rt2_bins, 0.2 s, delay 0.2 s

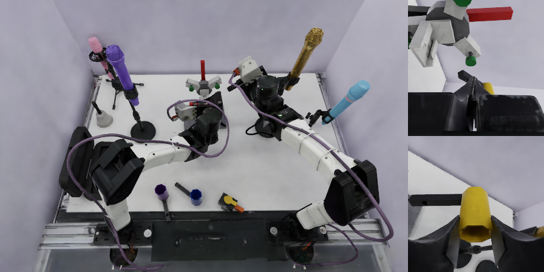R 446 -164 303, 97 12 -21, 21 -84 51, 41. L 419 -30 267, 100 2 -8, 8 1 100, 0. Camera -157 12 948, 51 1 -86, -1 -100 -1

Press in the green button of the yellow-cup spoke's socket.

0 130 131 126 128 128 127 255 128 128 128 128 128 128 255
